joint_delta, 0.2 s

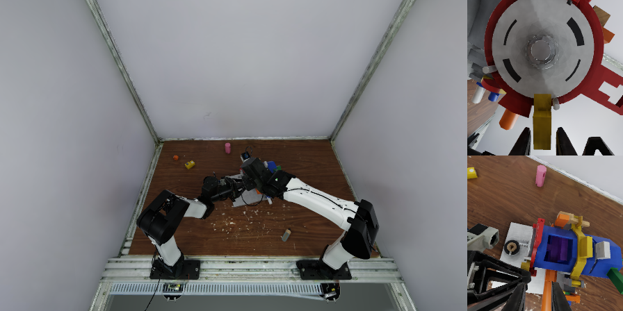R joints 51 94 82 -38 27 14, 331 -12 222, 71 17 -69, 38 -91 17, 26. L joints -30 100 34 57 33 -113, 329 8 149, 44 -89 -13, 47 11 88, 26. Camera -130 49 910, 64 2 -77, 0 -100 -2

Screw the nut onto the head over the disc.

R500500500500500500499 L470415454460473493500
